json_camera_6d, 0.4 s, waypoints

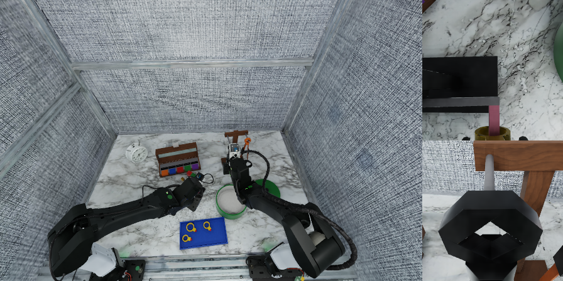R 92 74 816, -12 -52 85, 99 -10 8, 20. L -74 251 782, 25 17 95, 85 44 -30, 35. Camera 846, -1 -66 -76
{"right": {"position": [0.092, 0.074, 0.816], "rotation": [-0.047, -0.850, -0.525, 0.992, -0.103, 0.077], "gripper": 0.020}, "left": {"position": [-0.074, 0.251, 0.782], "rotation": [0.470, -0.882, 0.034, 0.845, 0.439, -0.304], "gripper": 0.035}}

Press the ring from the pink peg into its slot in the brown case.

{"right": {"position": [0.091, 0.077, 0.811], "rotation": [-0.032, -0.854, -0.519, 0.990, -0.098, 0.101], "gripper": 0.000}, "left": {"position": [-0.074, 0.251, 0.782], "rotation": [0.470, -0.882, 0.034, 0.845, 0.439, -0.304], "gripper": 0.035}}
